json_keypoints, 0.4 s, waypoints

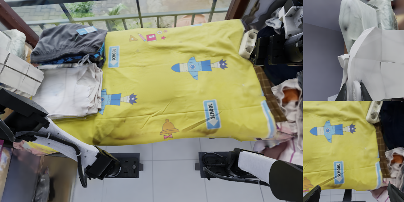R 275 -281 320, 46 -2 -89, -4 -100 0, 92. L 359 704 337, 48 69 -55, 2 -63 -78, 16. Camera -10 8 724, 38 9 -92, 0 -100 -9
{"right": {"points": [218.9, -278.5, 426.6, 276.6, -224.7, 320.3, 272.5, -336.5, 320.3]}, "left": {"points": [301.6, 621.7, 403.1, 359.5, 692.6, 323.4, 358.8, 715.3, 351.4]}}

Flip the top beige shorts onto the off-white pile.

{"right": {"points": [219.0, -278.6, 426.7, 276.7, -224.8, 320.4, 272.6, -336.5, 320.4]}, "left": {"points": [239.2, 618.8, 391.6, 314.0, 697.0, 338.8, 309.5, 709.1, 354.0]}}
